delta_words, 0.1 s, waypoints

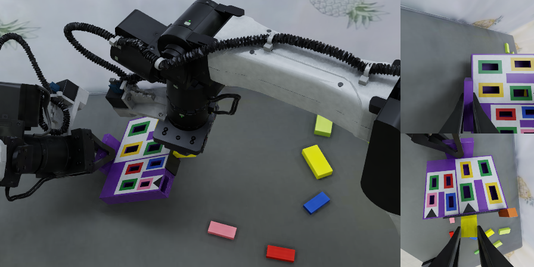R -20 660 457, -5 99 15, 32 -13 94, 27. L -156 750 493, 62 66 43, 78 -58 -23, 12. Camera 808, 0 81 58, 100 0 0

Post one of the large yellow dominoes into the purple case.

R left 7 down 9 away 4 tipnear 4 ccw 4 tipleft 1 close 27 L right 0 tipaway 0 close 12
